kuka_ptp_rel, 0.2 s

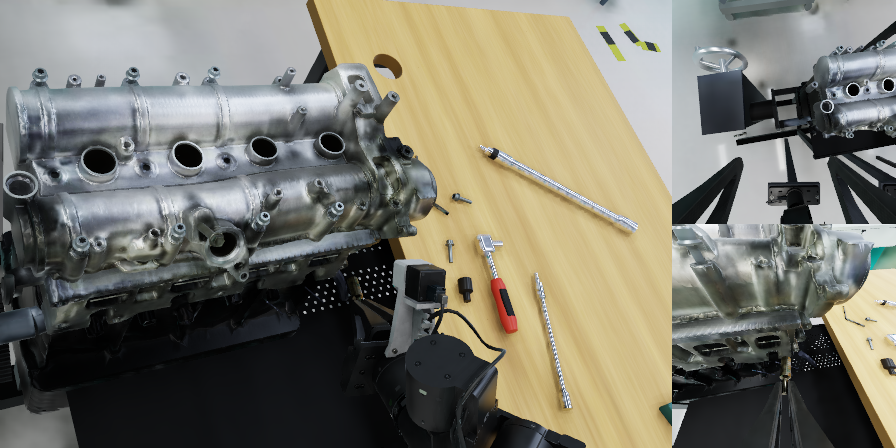R joints 38 43 11 0 35 21, 248 -148 109, 89 -1 -45, -2 -100 -1, 9. L joints 13 77 97 -85 8 12, 270 274 307, 44 -2 -90, 0 -100 2, 92. Camera 1 214 740, 44 -44 -78, -22 -90 38

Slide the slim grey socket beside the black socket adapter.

R: PTP_REL {A1 -13.06, A2 -7.14, A3 -2.25, A4 -2.73, A5 -10.29, A6 -6.56}
R: GRIP(0.0)
